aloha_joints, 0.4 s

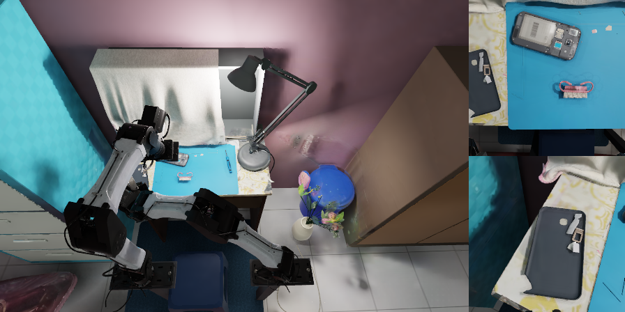R joints 70 135 105 -18 35 32, 291 293 86, 73 32 -61, 41 -91 1, 14. L joints -12 88 85 -65 -4 -12, 346 171 214, 38 0 -93, 1 -100 0, 85. Camera -168 -46 977, 55 -3 -83, -3 -100 2
[-0.210, 1.541, 1.482, -1.135, -0.077, -0.203, 0.90, 1.230, 2.365, 1.834, -0.313, 0.615, 0.555, 0.15]

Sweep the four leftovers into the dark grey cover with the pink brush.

[-0.210, 1.541, 1.482, -1.135, -0.077, -0.203, 0.91, 1.233, 2.334, 1.833, -0.309, 0.620, 0.540, 0.16]
